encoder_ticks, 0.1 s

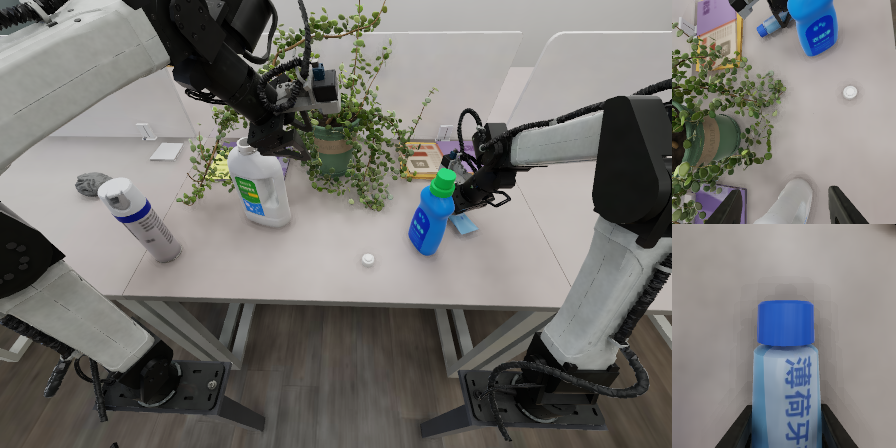R joints 1 112 71 -31 -10 -20, 417 -274 19, 31 17 -94, 39 -92 -5, 41. L joints -28 94 103 -66 20 61, 321 71 280, 28 -54 -79, -94 0 -34, 55. Camera -86 2 548, 64 3 -77, 3 -100 -1
2060,3319,2855,1697,1936,1825,41,1725,3114,3215,1296,2270,2747,55

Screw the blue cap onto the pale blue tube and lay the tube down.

2050,3319,2857,1716,1965,1832,0,1725,3114,3215,1296,2270,2747,56
